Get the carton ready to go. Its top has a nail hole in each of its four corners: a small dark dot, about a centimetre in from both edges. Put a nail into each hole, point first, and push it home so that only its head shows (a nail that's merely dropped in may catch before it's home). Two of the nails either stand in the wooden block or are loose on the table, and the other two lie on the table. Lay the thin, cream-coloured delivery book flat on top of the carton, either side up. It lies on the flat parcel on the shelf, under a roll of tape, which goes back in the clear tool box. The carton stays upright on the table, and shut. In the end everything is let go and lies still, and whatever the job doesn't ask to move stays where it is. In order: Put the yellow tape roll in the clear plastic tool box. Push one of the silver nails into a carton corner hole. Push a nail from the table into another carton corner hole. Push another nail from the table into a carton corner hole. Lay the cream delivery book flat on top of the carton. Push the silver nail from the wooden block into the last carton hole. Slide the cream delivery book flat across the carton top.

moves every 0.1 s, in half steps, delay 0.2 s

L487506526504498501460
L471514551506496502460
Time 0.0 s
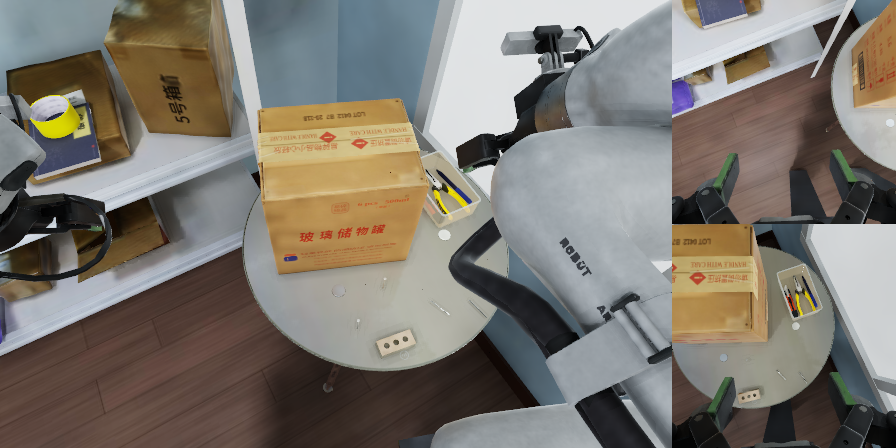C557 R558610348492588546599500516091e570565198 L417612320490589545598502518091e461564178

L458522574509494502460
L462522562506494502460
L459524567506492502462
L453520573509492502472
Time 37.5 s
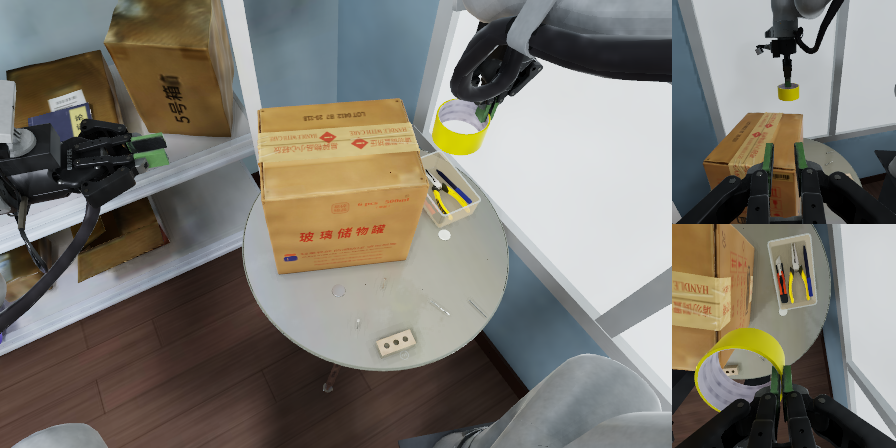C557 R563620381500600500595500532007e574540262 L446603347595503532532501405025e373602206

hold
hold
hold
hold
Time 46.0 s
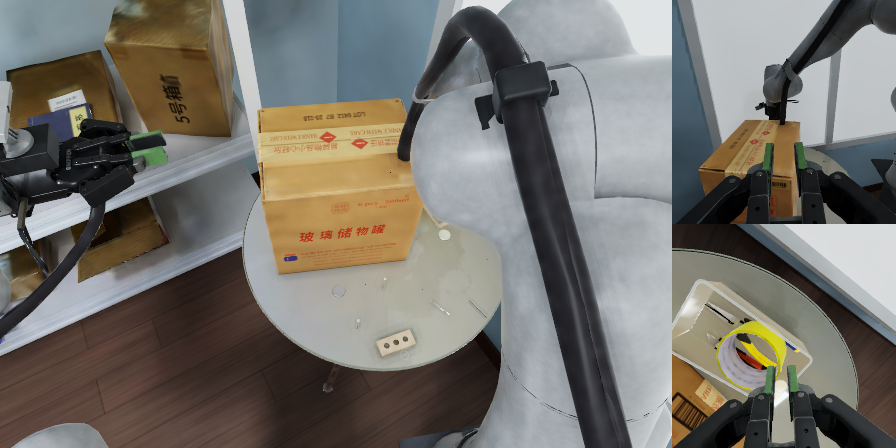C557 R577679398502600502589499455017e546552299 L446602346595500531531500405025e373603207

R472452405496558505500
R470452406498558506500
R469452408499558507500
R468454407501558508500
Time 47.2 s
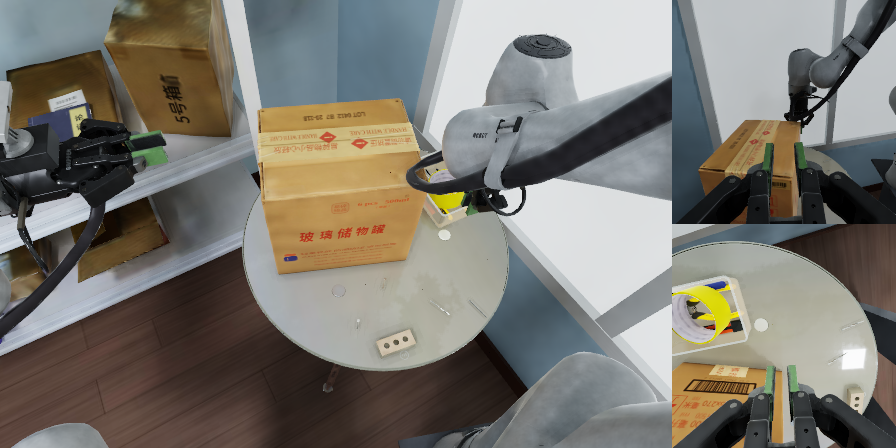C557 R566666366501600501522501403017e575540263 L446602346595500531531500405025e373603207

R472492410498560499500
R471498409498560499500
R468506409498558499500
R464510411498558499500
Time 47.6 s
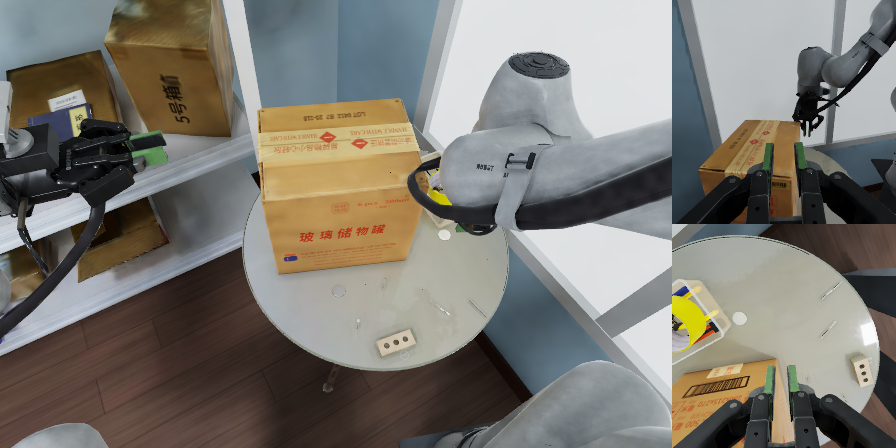C557 R560666355500600501492501400017e578541253 L446602346595500531531500405025e373603207

R460514419500560500500
R457516429501560498500
R447522441501558498500
R435528453503554500500
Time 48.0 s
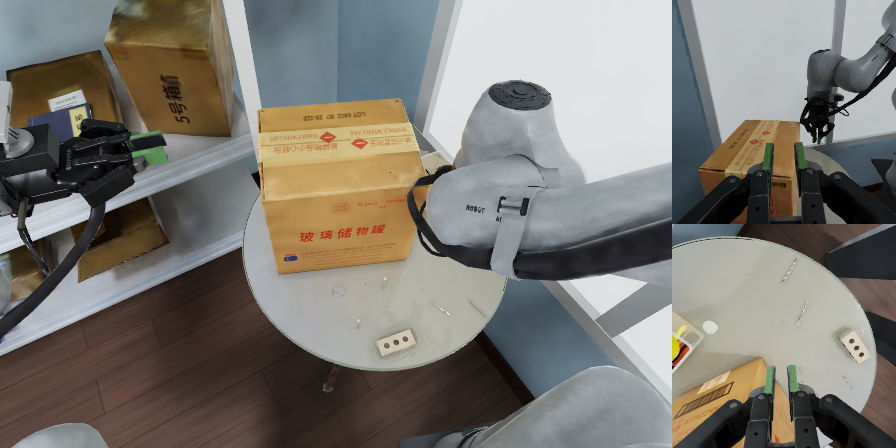C557 R553669344500600499464499407017e578541247 L446602346595500531531500405025e373603207

R441526465502544501500
R437530479502540501500
R431536493500536500500e446486544
R428540500498534499500e434484559
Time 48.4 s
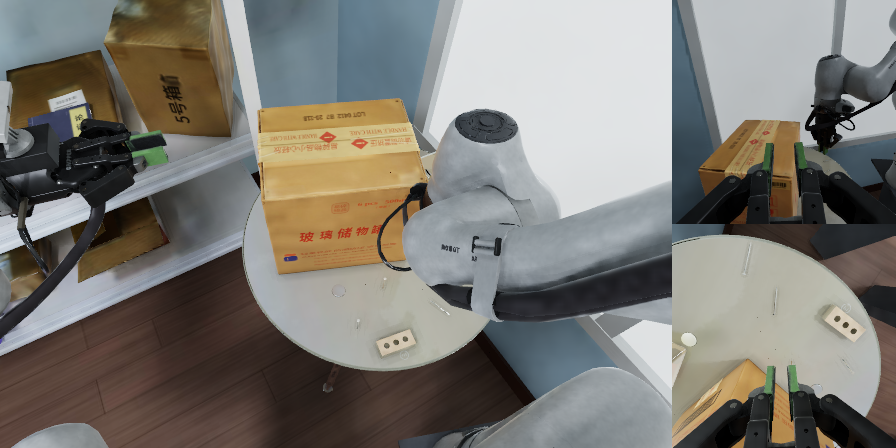C557 R544673338500600501444501417017e576541246 L446602346595500531531500405025e373603207

R441540503497528497500
R463542511497522497500
R478538521497520497500
R484534523497518497500
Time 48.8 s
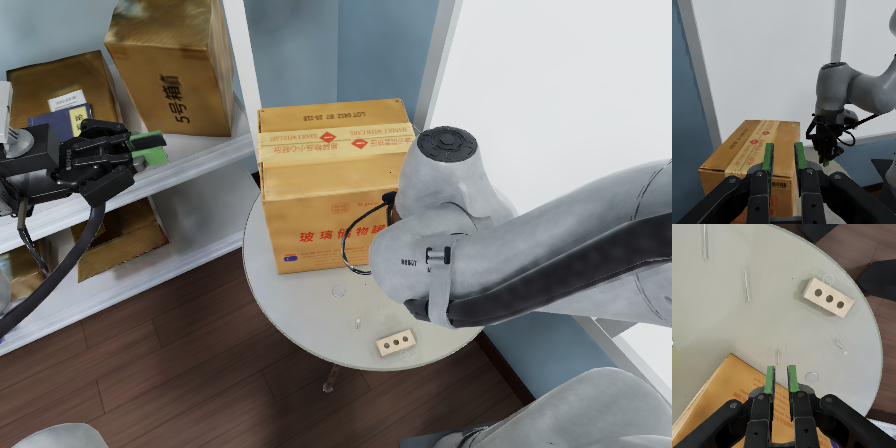C557 R533678337500600501434501425017e569539252 L446602346595500531531500405025e373603207

R484530523497514497500e450498552
R484524520498512499500e452498543
R488520518498510499500
R493518518498510499500
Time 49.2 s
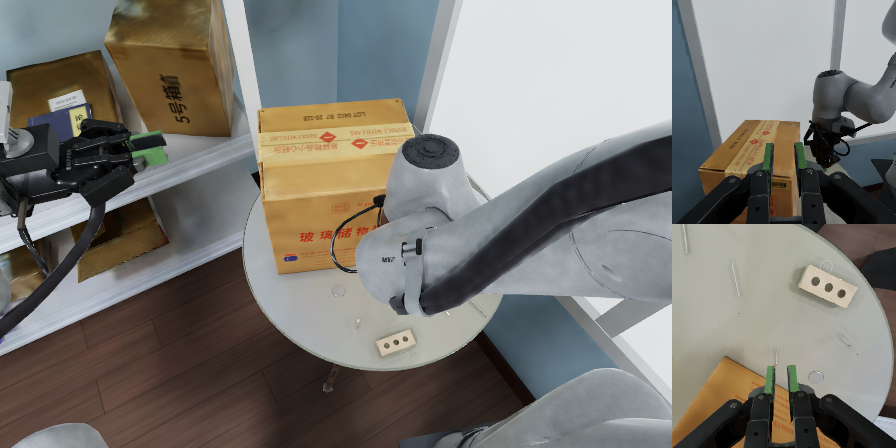C557 R530683339500600501430501429017e564539259 L446602346595500531531500405025e373603207

R495516516497508500500
R493516515497510500500
R493512515498508499500
R496508512498506499500
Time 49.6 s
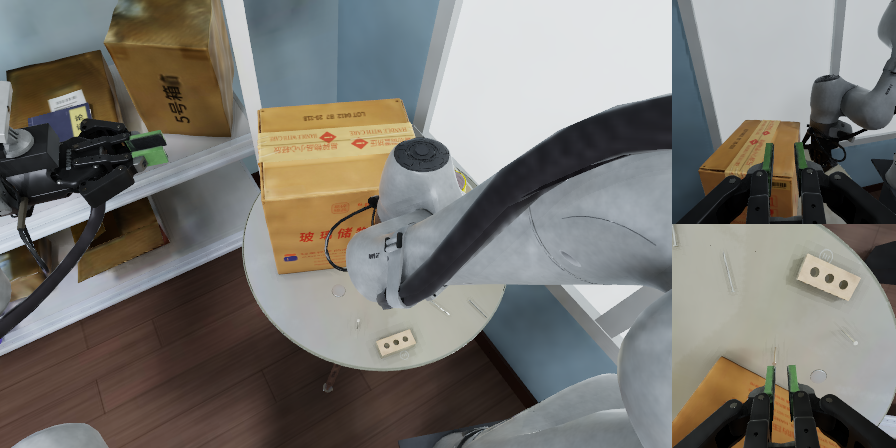C557 R529685341500600501428500431017e560539263 L446602346595500531531500405025e373603207

R497504510498506499500
R499502507498506499500
R499500507
R499498507
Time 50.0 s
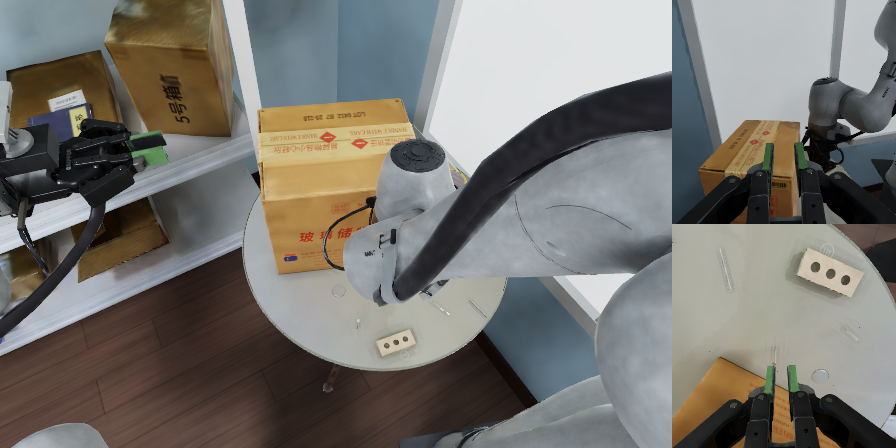C557 R529687341500600501428501431017e559539265 L446602346595500531531500405025e373603207

R499498507
R499498504
hold
hold
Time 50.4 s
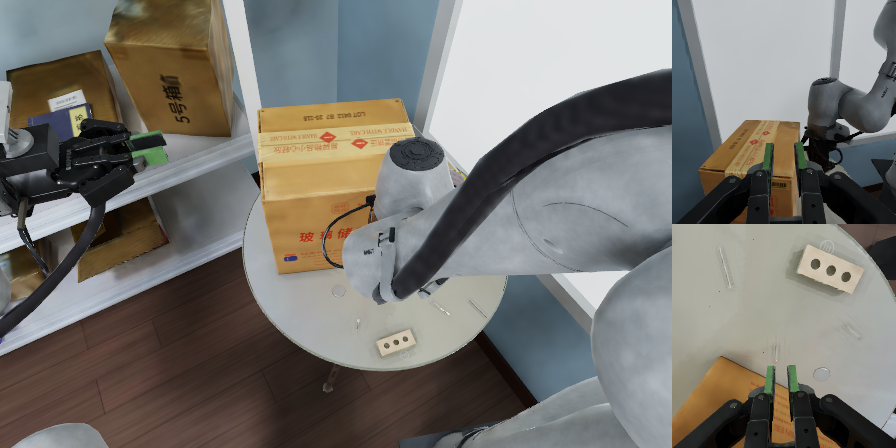C557 R528687342500600501426501432017e558539265 L446602346595500531531500405025e373603207

hold
R503500497
hold
hold
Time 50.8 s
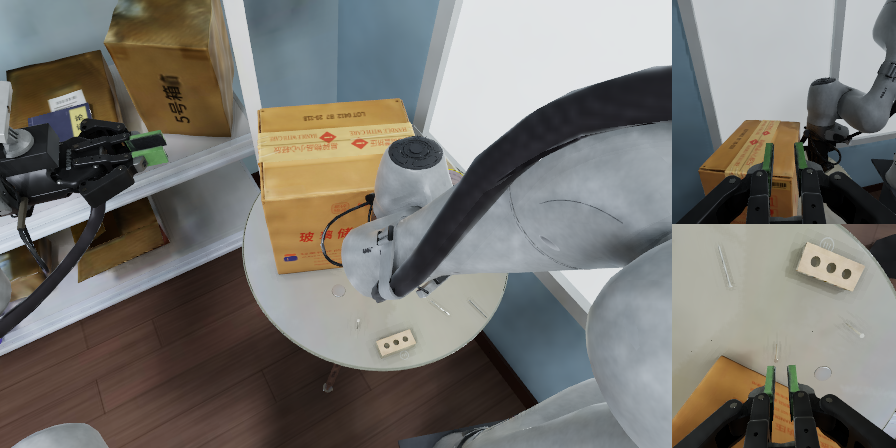C557 R528687342500600501426501433017e558539266 L446602346595500531531500405025e373603207

hold
hold
hold
R501512506
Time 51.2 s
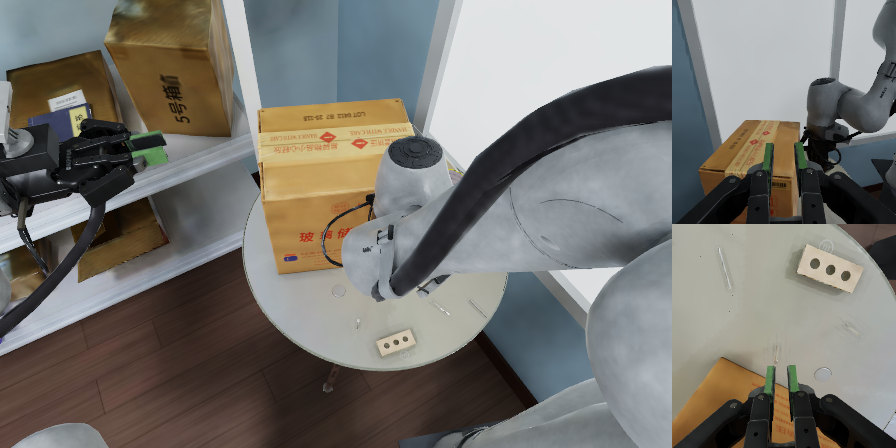C557 R529687342501600500426500433017e558539267 L446602346595500531531500405025e373603207

R500524510
R499530514
R499534517
R499534517
R499532514
R500524513
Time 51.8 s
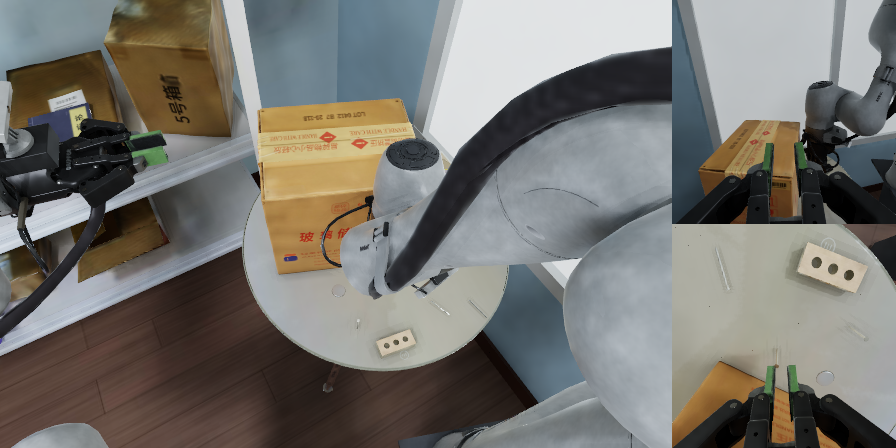C557 R529690343501600499425500434017e556540270 L446602346595500531531500405025e373603207

R500522510
R500520510
R500522510
R501518508
